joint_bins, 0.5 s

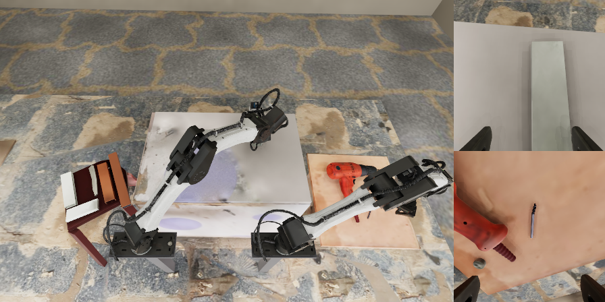R joints -71 143 110 -60 -3 -39, 160 -658 103, 3 7 -100, -53 -85 -7, 93. L joints -50 140 118 -43 -32 -48, 428 -147 207, 64 6 -77, 9 -100 0, 73. Camera -186 -30 1007, 55 -1 -84, 0 -100 2

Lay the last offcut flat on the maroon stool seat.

128 128 128 128 128 128 254 125 141 148 122 126 128 199
